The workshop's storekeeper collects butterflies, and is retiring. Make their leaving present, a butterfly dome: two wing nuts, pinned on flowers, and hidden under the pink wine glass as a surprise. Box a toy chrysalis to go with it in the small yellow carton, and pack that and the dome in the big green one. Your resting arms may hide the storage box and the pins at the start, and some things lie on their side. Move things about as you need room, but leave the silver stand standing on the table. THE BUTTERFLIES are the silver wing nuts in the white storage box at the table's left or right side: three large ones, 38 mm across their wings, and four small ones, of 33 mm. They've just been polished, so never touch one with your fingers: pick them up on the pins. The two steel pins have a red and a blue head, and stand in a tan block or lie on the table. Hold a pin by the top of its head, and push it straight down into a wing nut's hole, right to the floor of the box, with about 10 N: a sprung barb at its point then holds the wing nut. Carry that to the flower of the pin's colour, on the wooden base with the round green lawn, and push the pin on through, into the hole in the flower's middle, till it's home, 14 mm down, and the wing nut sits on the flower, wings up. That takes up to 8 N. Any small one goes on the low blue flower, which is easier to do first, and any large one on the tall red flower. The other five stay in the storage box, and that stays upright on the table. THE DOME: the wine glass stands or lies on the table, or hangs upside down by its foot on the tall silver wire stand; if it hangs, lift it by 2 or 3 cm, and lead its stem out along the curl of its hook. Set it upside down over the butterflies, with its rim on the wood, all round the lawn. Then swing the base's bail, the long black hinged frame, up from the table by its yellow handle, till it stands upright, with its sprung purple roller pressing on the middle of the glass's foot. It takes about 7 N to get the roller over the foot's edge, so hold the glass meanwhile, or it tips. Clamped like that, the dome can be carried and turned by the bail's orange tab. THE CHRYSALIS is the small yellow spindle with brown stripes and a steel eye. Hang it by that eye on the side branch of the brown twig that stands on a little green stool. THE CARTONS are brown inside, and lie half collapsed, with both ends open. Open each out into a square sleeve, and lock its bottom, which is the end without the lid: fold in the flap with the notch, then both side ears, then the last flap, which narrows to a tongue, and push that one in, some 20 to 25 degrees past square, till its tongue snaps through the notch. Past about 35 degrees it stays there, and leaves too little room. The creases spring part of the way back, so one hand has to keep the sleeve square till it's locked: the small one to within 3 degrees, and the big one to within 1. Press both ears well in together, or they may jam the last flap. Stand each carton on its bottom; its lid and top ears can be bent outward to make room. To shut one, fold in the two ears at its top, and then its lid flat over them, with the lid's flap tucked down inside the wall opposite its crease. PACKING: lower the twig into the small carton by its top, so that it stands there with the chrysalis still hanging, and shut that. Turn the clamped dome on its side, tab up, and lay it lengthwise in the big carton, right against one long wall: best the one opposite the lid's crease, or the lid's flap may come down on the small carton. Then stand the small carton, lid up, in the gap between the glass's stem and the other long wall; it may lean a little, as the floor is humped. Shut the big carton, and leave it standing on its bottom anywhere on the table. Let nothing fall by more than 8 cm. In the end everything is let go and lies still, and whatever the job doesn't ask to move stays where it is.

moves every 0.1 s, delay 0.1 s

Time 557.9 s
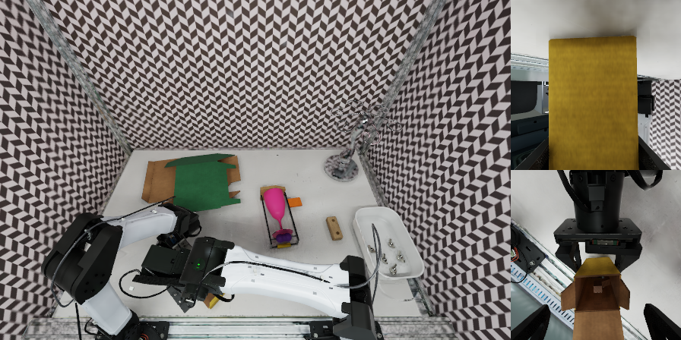C551 R464658286479595521572500569090 L465683287561545435573500568064

R499509501
R497506501
R498508501
R499509501
R499509501
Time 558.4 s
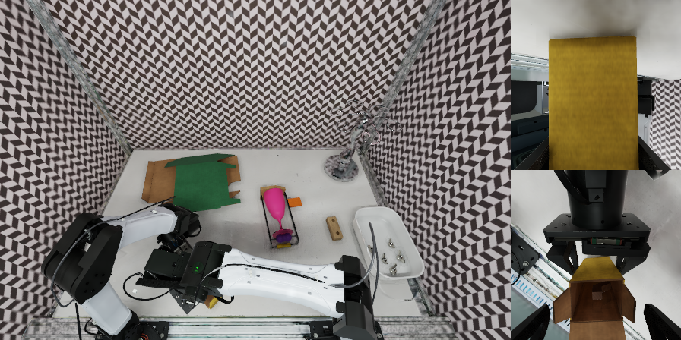C551 R464663286480596521572499569090 L465683287561545435573500568064

R499505501
R499501501501501503500
R499497501501501503500
R500497501501501503500
R500496501
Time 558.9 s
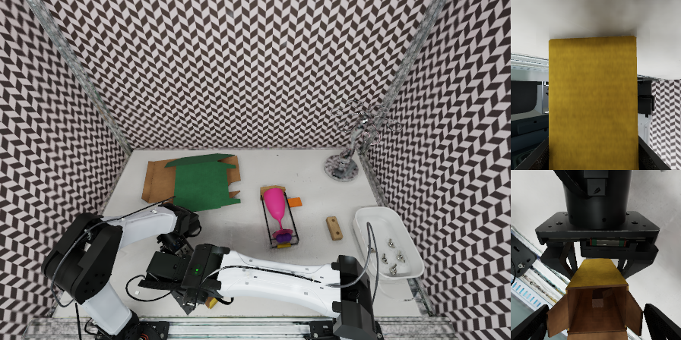C551 R464665286480596521572500569090 L465683287561545435573500568064

R501496501
R501495501
R501495501
R501495501
R501495501
R501495500
R501495500
R501495500
R501495500
R502495500
R502495500
R501496500
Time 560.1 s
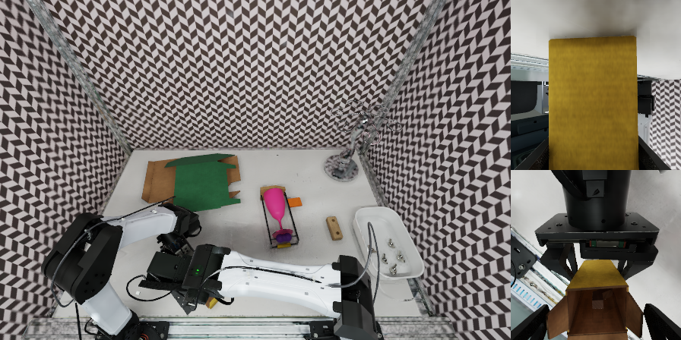C551 R464665287479595522573500569090 L465683287561545435573500568064

R500497500
hold
hold
hold
hold
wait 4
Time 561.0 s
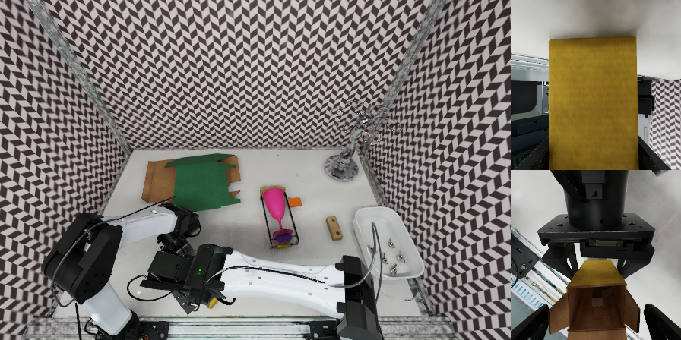C551 R464664287478595522573501569090 L465683287561545435573500568064

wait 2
R500500500500500500494
R500500500500500500494
R500500500500500500488
R500500500500500500488
R500500501500500500488
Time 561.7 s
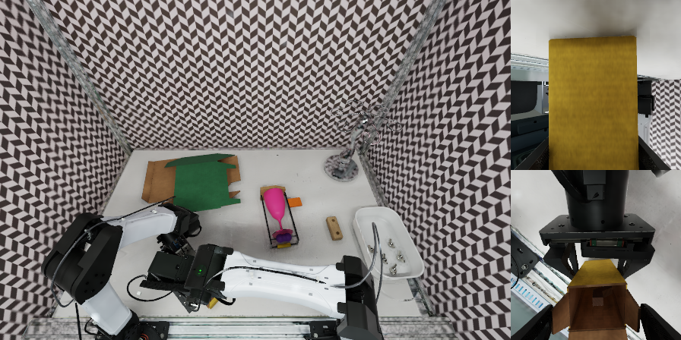C551 R464664286478595522573501569076 L465683287561545435573500568064

R501500501500500499488
R501500500500500499488
R501500500500500499488
R501501500500500499488
R501500500500500499488
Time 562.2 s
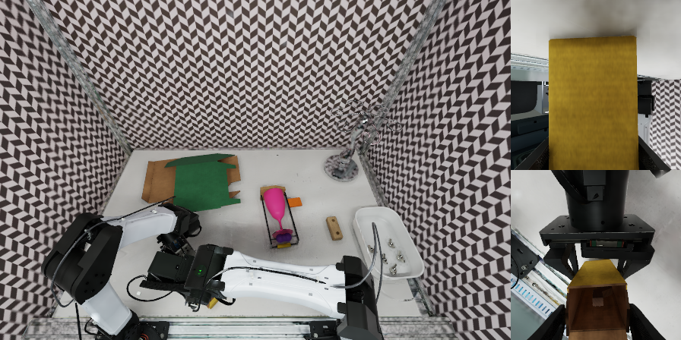C551 R464664287478595523573501569057 L465683287561545435573500568064

R501500500500500499488
R501501500499500499488
R500501500499500499488
R500501499499499500489
R500501499499499500493
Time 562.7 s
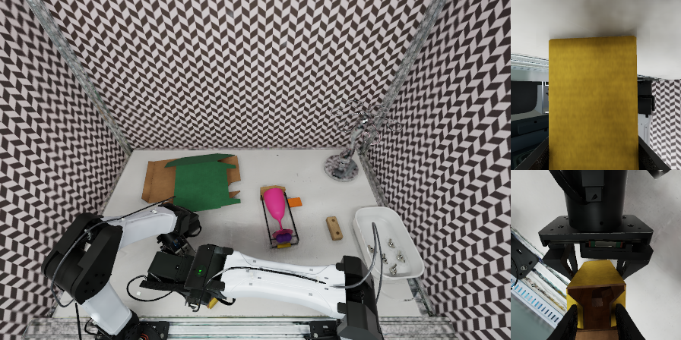C551 R464664287478595523573500568033 L465683287561545435573500568064

hold
hold
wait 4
R500508499
R500515499
R500514499
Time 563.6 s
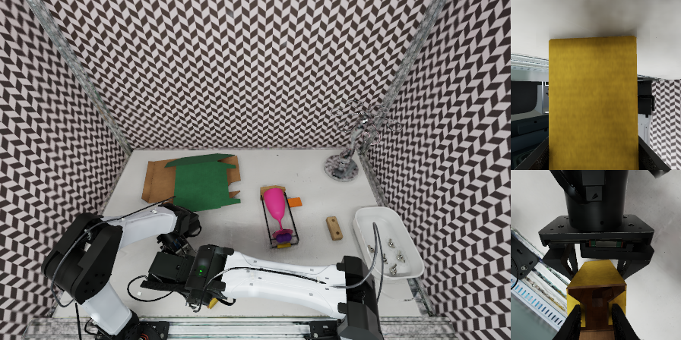C551 R464665287477595523573501569030 L465683287561545435573500568064

R500509500
R500488501
R500470502
R501460500500497500500
R504460499500493500500
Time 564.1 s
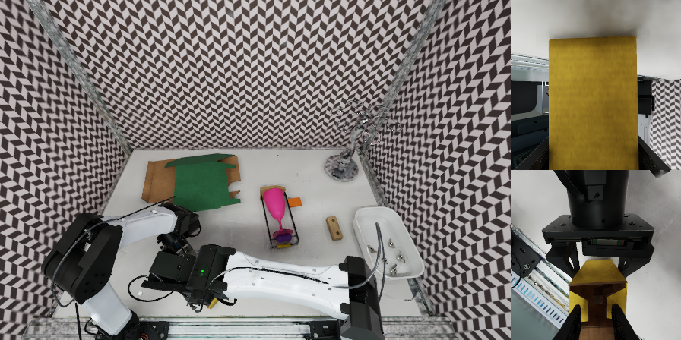C551 R462658286473594523572504569030 L465683287561545435573500568064

R509480497500481500505
R511491495500470503505
R509492496501463508507
R503489495501458513505
R495487493501455516507
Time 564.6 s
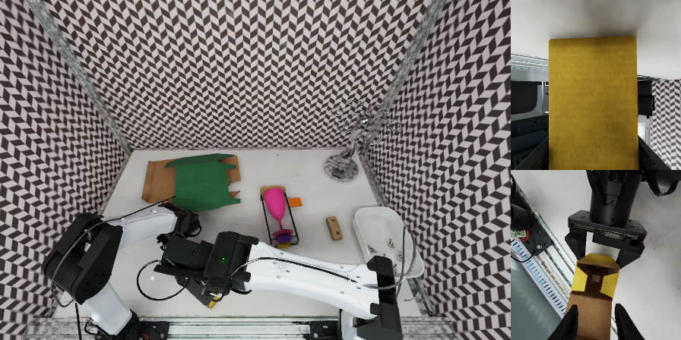C551 R469653286465593512549507587038 L465683287561545435573500568064

R492489491501453517505
R492491488501452517507
R493491487501452518500
R495489485500451518507
R497488484500451519500
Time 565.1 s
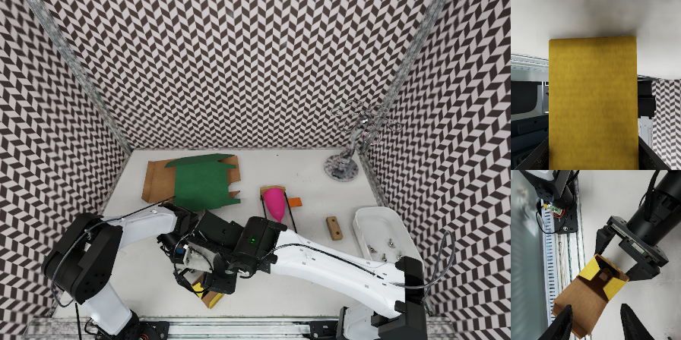C551 R469652284450586491503512599048 L465683287561545435573500568064

R499488483500450518506
R501491482499450517500
R502493482498450516507
R504495482497451515505
R504496483496464511500
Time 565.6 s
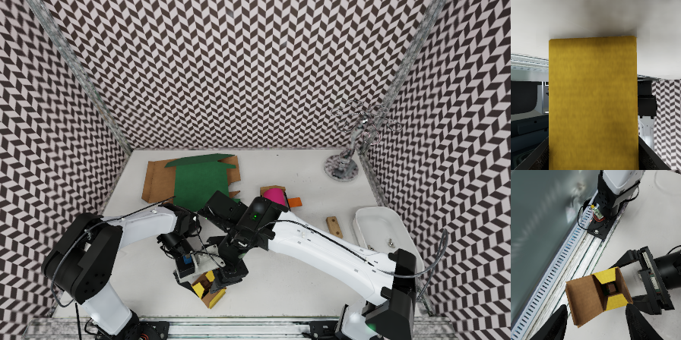C551 R470648282448576461443504582059 L465683287561545435573500568064

R504496485495477507500
R504497487495487504500
R502497491495493502500
R500498494495496501500
R499499495495497500500
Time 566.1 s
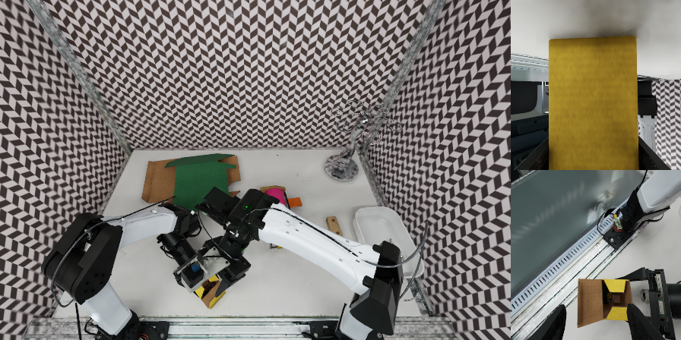C551 R471648279451573452429499570059 L465683287561545435573500568064

R499499496495498499500
R499499496495499499500
R498499497495499499500
R498499497495499499500
R498499497495499499500
R498499497495499499500
R498499497495499499500
R498499497495499499500
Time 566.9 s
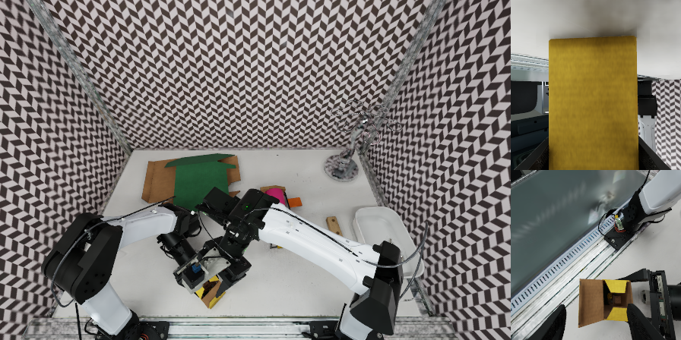C551 R471647279452573451428499569059 L465683287561545435573500568064

R498500497495499499500
R499501498496500499500
hold
hold
hold
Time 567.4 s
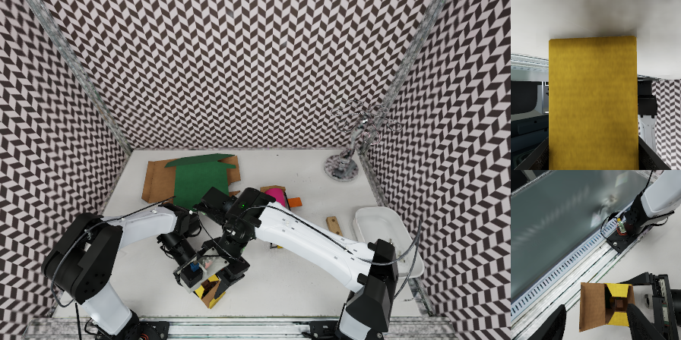C551 R471647278453571448427501569059 L465683287561545435573500568064

R501510499
R501521498
R501531497
R500532497500500501500
R498517499502500503500
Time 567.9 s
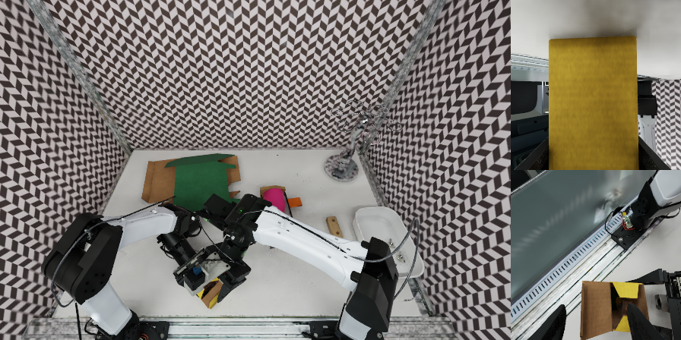C551 R472657277456571446427507568059 L465683287561545435573500568064

R497504500503500505500
R490496508503500505500
R486496514502501503500
R481496518501500503500
R479500520
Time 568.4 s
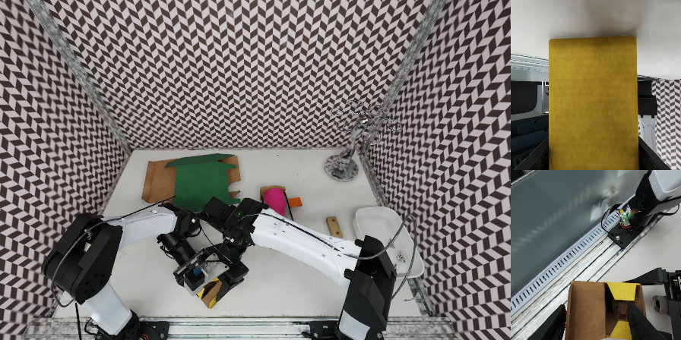C551 R468657280452570447428503569059 L465683287561545435573500568064

R481505519
R483506517
R484509515500500499494
R486513513501500499494
R491511509501500500490
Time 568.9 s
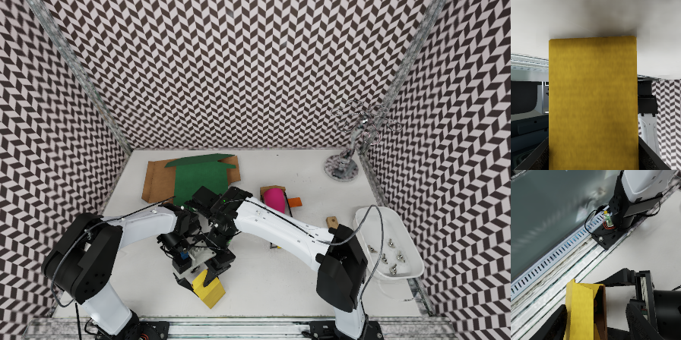C551 R460659287453570447428503569054 L465683287561545435573500568064

R496508504501499500488
R500505501502499501488
R502502499501499500488
R504500497500500498488
R506493496495500493488
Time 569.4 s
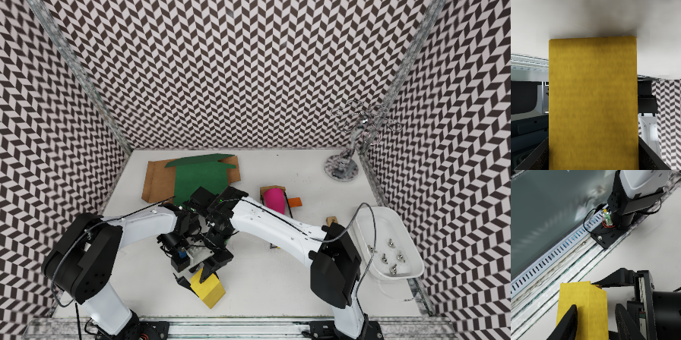C551 R460661287454570446427505569032 L465683287561545435573500568064

R507487495490500488492
R506488497491500489500
R508497495493500491500
R511504494494500492500
R506504496497500495500
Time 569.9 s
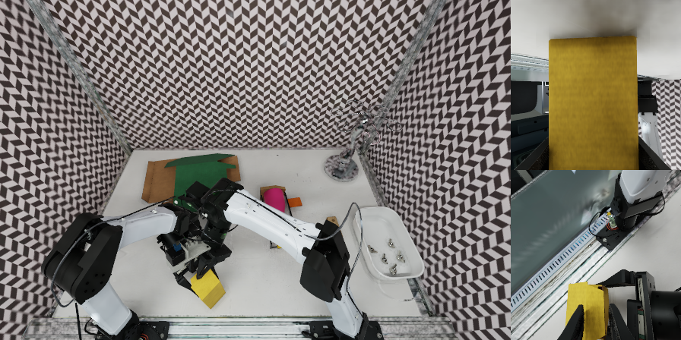C551 R461656287458570442428514568025 L465683287561545435573500568064

R503504498498500497500
R501503499
R501503499
R501503499
R501503499
R501503499
R501503499
R501503499
R501503499
hold
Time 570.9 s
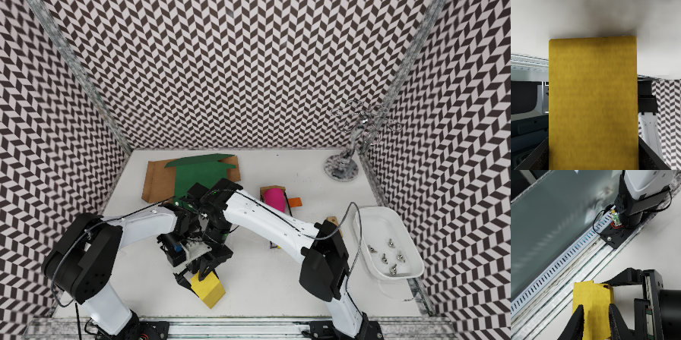C551 R462657286460570440429517568025 L465683287561545435573500568064

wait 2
R500505498500499500500
R499510497501498501500
R502512495
R504512494
R507508493502499502500
R509502492503499502500
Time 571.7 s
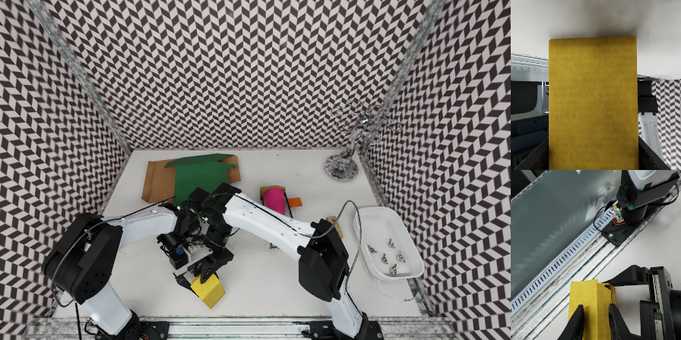C551 R462662286461569439429520567025 L465683287561545435573500568064

R507501494504499502500
R506504496503499501500
R504508497
R503512499
R500512502506499502500
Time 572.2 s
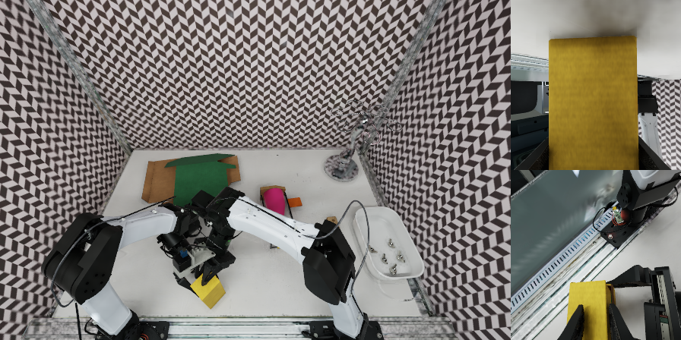C551 R462663285458568439428516568025 L465683287561545435573500568064

R497511504508499505500
R497508505509499505500
R496504506512499507500
R493504509514499508500
R492504510516499510500
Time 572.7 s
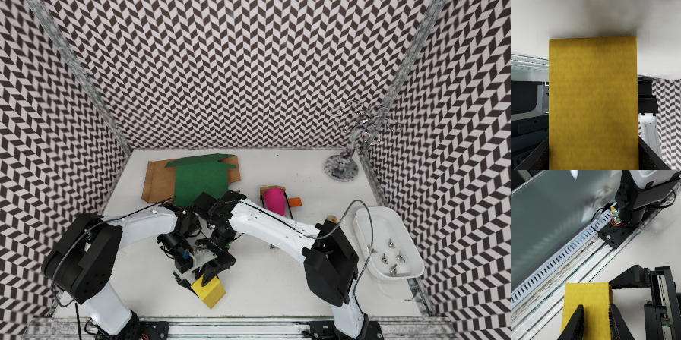C551 R462665285455567441428511568025 L465683287561545435573500568064

R492506511509499502500
R494508511502499494500
R495508511501499493500
R500509506501500493500
R506508502502499495500
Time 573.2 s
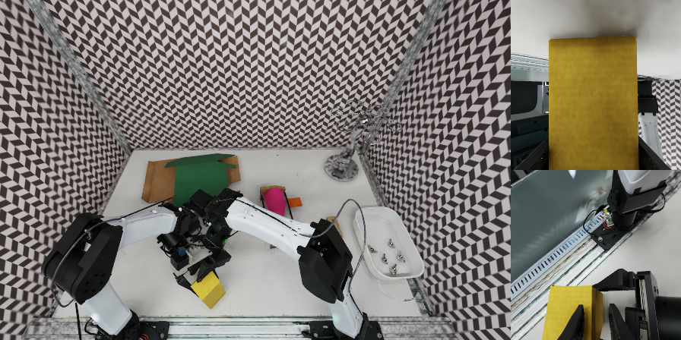C551 R458665288455567441427510568025 L465683287561545435573500568064

R506508501503499496500
R506508502503500496500
R505508502503500496500
R504508502503500496500
R504508502503500496500
R504508502503500496500
R504508503503500496500
R504508503503500496500
R504508503503500496500
R504508503503500496500
R504508503503500496500
R504508503503500497500
R504507503503500497500
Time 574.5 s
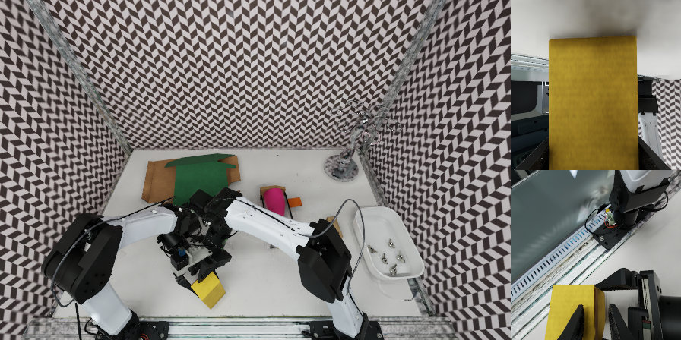C551 R459665287455567441427511567025 L465683287561545435573500568064

R503507502503500497500
R503507502502500497500
R503506502502500497500
R503506503502500497500
R503507502502500497500
R503507502502500498500
R502506502
R502506502
R502506502
R502498502
R501489501501500499500
R500474500
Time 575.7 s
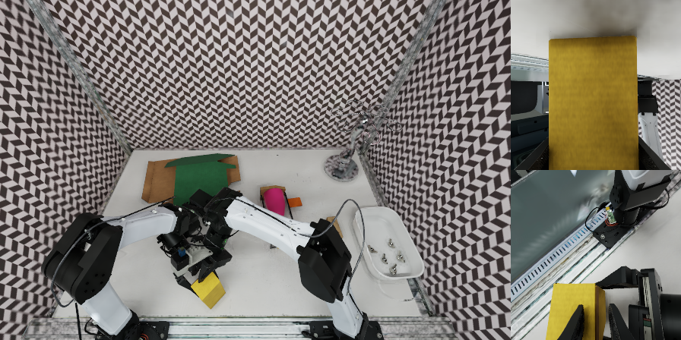C551 R460665288457570442427512568025 L465683287561545435573500568064

R498459498499500502500
R501456502498507505500
R506462505498514506500
R512472509497523506495
R512470517500529510495
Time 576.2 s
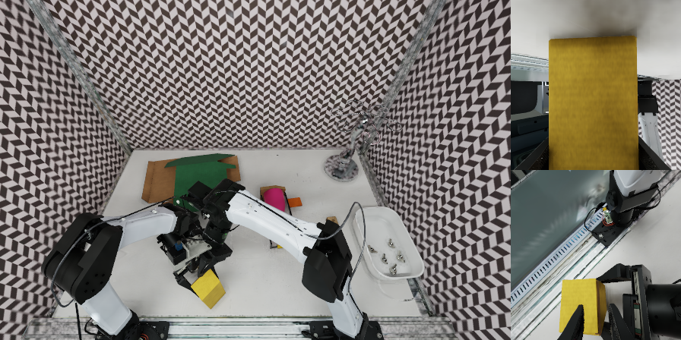C551 R462658289455571446434515574023 L465683287561545435573500568064

R508467523504533513495
R503467526506534515500
R500469528506535515500 L500500500500500500522
R500471530506536515500 L500500500501500500522
R501470532506536515500 L500500500501500500514
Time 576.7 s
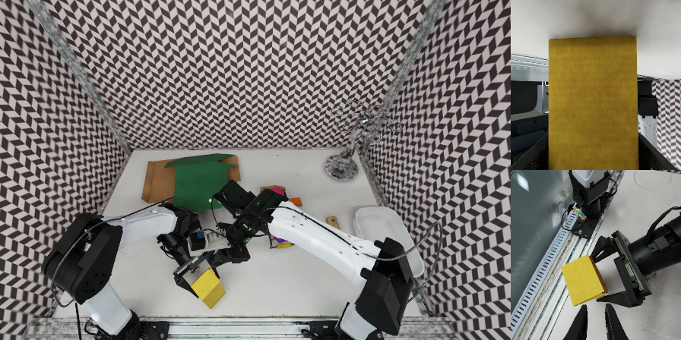C551 R470655295437571469465510593018 L465682287561545435573500568078

R502469533506536515500
R503467532507536516495 L492493509
R504467531507536516495 L483487517
R505466531507536516500 L476481524
R506464533508536516500 L472480524500502502500
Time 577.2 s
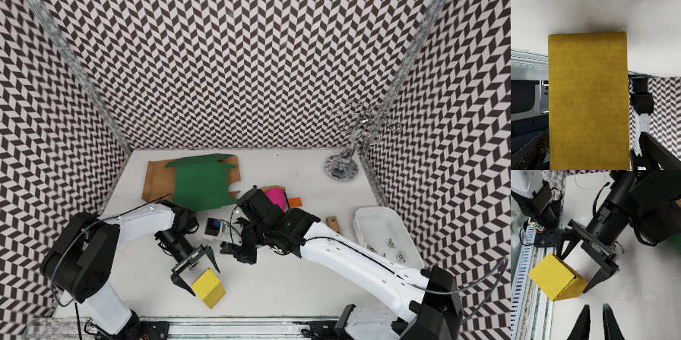C551 R477653305428569507512503599014 L463679292564545438570497571085

R497469534507529515500 L477488510498504503500
R489475535507523514500 L484494499497505503500
R482481533506514513500 L487496496503502503500
R478487530505508512500 L487496501511498502500
R475489528505504511500 L482493511523490502495
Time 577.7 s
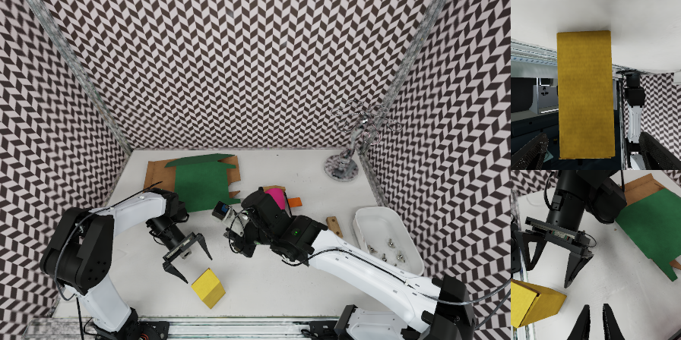C551 R477654315430566528538500593014 L458675296565546440569496572085

R472486528505502512500 L477492520533483501495
R470482530506501512500 L472495530539477502490
R468477532507500513500 L470501538539474503490
R467476531508499514500 L468506545539473505490
R468477530508499514500 L466508551539472505490
